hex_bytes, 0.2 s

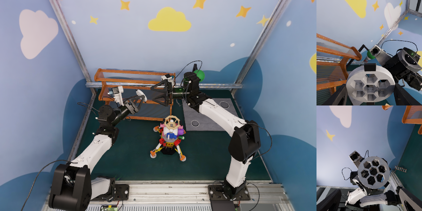R -10 519 501, -100 8 -1, 7 98 17, 89. L -80 533 493, 69 -17 70, 46 -65 -61, 69. Camera 882, 2 77 64, 100 -2 0

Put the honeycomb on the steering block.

8037FE8058058027F707D7FF7FA8007FD7FE80964D
